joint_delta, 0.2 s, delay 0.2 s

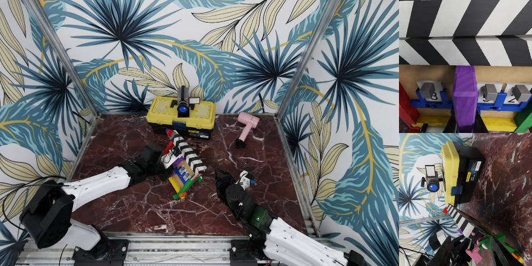R joints 51 37 20 -3 28 96, 235 -148 192, 88 34 -33, -29 -16 -94, 44. L joints -38 86 51 -9 7 15, 310 39 122, 47 -52 -71, -80 -59 -9, 16. Camera -109 -63 898, 62 -1 -79, 0 -100 2

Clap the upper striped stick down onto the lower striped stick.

R500500500500500500499 L498471480544457456484
